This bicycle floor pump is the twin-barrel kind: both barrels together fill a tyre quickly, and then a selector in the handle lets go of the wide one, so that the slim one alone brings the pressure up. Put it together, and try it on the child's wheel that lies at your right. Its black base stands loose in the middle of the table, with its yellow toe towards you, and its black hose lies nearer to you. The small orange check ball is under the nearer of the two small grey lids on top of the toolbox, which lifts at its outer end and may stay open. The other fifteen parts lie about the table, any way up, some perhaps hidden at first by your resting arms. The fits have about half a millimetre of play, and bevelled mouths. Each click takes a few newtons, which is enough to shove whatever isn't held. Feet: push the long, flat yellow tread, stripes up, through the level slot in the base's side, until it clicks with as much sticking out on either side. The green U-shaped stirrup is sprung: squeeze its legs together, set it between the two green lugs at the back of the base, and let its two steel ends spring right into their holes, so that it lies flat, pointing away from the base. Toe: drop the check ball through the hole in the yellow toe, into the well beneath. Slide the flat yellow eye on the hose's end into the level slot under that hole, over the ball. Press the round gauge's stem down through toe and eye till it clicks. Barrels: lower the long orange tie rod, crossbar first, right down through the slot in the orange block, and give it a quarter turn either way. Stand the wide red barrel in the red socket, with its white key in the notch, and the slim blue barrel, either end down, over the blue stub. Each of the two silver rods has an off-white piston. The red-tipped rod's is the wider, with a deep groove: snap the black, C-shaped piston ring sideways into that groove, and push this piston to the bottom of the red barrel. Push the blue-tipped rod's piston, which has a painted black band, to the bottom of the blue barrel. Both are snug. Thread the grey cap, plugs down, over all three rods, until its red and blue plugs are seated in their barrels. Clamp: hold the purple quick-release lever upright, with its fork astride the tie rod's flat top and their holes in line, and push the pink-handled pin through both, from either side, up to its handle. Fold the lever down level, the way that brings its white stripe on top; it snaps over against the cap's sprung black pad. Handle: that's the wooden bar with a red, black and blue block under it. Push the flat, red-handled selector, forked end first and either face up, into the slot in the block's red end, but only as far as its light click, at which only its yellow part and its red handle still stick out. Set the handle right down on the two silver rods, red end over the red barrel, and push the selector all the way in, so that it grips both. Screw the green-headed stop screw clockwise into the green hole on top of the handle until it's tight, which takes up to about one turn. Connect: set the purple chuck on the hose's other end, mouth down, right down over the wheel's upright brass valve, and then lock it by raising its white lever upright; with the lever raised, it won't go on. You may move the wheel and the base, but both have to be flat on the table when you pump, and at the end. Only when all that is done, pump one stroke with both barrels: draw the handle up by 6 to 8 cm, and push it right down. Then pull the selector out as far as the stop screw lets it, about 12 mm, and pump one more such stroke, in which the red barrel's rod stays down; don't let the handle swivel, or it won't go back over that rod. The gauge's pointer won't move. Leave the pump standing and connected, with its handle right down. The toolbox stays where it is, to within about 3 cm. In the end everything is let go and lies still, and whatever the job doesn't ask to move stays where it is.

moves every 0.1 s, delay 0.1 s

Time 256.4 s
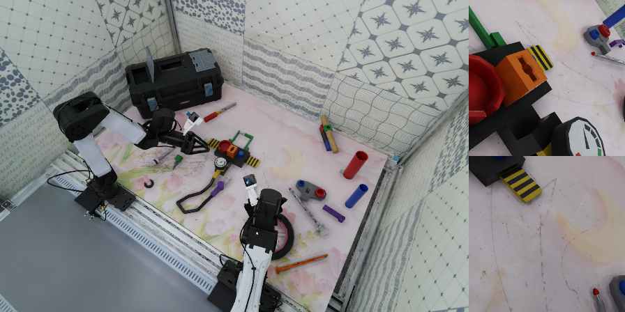C557 R526710350511561578592465515030 L475721405593535489518431430069

R521502476488521515500 L504497515476496496500
R520502476488521515500 L505493510484497495500
R519503476488521515500 L505490505491499495500
R518504477488520515500 L506487502497501495500
R517503477489520515500 L505488502499501496500
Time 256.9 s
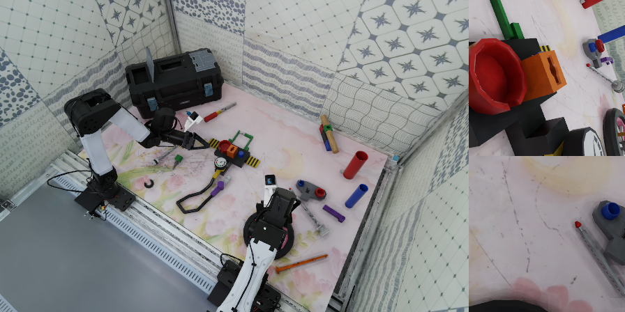C557 R536711341520574564598481491030 L475723408594531487520418447069

R517503477489519515500 L504491502
R516503478490519515500 L504492503
R515502479490518515500 L504492503
R514502479490518515500 L504492503
R514502479490518515500 L504493503
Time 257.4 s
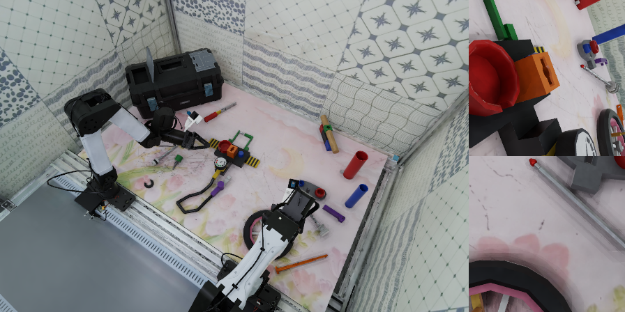C557 R546714333521587545594495466030 L475722408594531487520417448069

R513501479491518515500 L504493503
R513501479490518515500 L504493503
R513501479490519515500 L504493503
R513501480490519515500 L504493503
R513502479490519515500 L504493503
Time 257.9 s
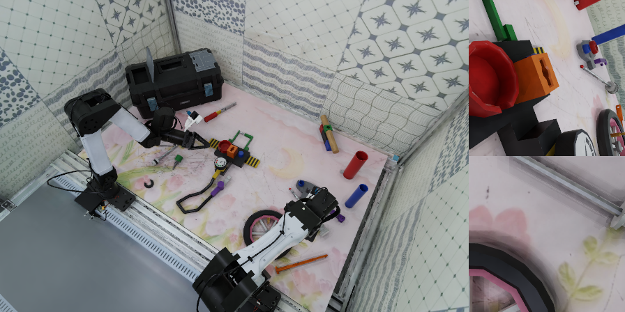C557 R554716325514595528582504443030 L475722408594530487519417448069

R514502477489520515500 L502495502
R514502476488520514500 L501497500
R513501476487520514500 L500499500
R512501476487520515500
R512501475487520515500
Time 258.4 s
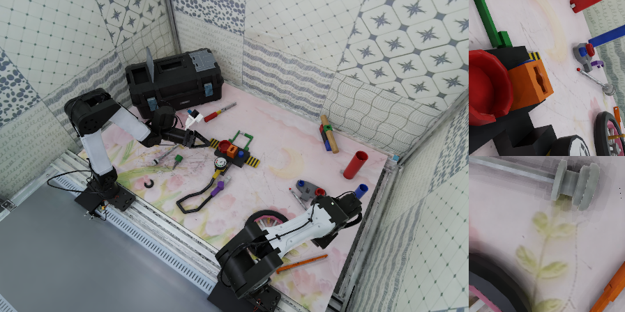C557 R563718318503599513564508423030 L476721409595529487518417447069

R511501474487520515500
R508501475487519515500
R505500478488517514500
R502499481490514513500
R497497485492509510500
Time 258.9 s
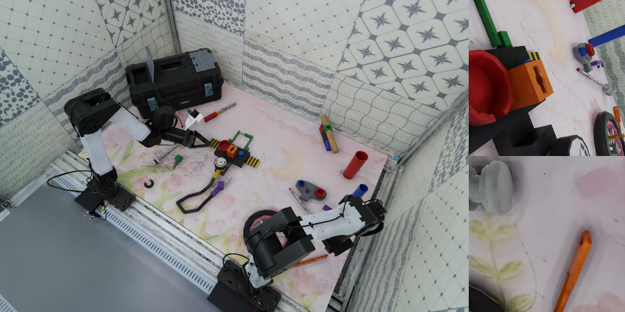C557 R571720311491600502543505410030 L476721409595529487518417447069

R495496487493508509500
R494496488494507508500
R496497488494507508500
R497498488493507509500
R498498488493507509500
